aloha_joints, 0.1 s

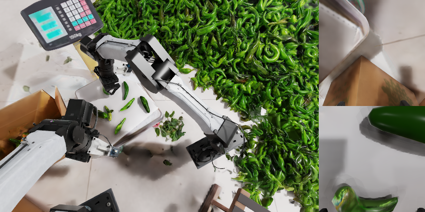R joints 26 155 129 -60 -14 113, 449 19 132, -5 25 -97, -100 -7 3, 82. L joints -31 84 41 -46 -10 100, 201 164 211, 11 14 -98, -75 66 2, 52. Camera -1 -19 830, 34 -17 -93, -46 -89 -1
[-0.541, 1.468, 0.713, -0.796, -0.175, 1.746, 0.55, 0.462, 2.712, 2.257, -1.051, -0.244, 1.973, 0.86]

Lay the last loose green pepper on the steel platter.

[-0.541, 1.468, 0.713, -0.796, -0.175, 1.746, 0.56, 0.453, 2.484, 2.082, -1.081, -0.243, 1.973, 0.87]
